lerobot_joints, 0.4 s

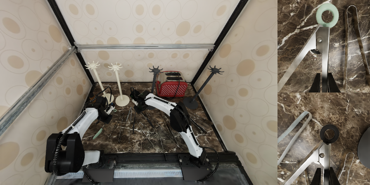R joints 46 135 117 -63 3 9, 352 44 60, 13 8 -99, 60 -80 2, 13. L joints -1 81 51 -50 2 25, 263 295 84, 17 -5 -98, -43 -90 -3, 11. Camera -54 65 795, 64 -2 -77, -1 -100 1
{"right_j1.pos": 45.9, "right_j2.pos": 135.2, "right_j3.pos": 116.9, "right_j4.pos": -63.1, "right_j5.pos": 2.9, "right_j6.pos": 8.7, "right_grip.pos": 14, "left_j1.pos": -0.7, "left_j2.pos": 80.6, "left_j3.pos": 51.2, "left_j4.pos": -50.0, "left_j5.pos": 2.5, "left_j6.pos": 24.9, "left_grip.pos": 13}

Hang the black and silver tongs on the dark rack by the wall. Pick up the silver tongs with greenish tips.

{"right_j1.pos": 44.4, "right_j2.pos": 111.3, "right_j3.pos": 96.7, "right_j4.pos": -57.0, "right_j5.pos": 11.2, "right_j6.pos": 7.6, "right_grip.pos": 0, "left_j1.pos": -6.5, "left_j2.pos": 65.4, "left_j3.pos": 53.3, "left_j4.pos": -56.5, "left_j5.pos": 6.1, "left_j6.pos": 20.5, "left_grip.pos": 0}
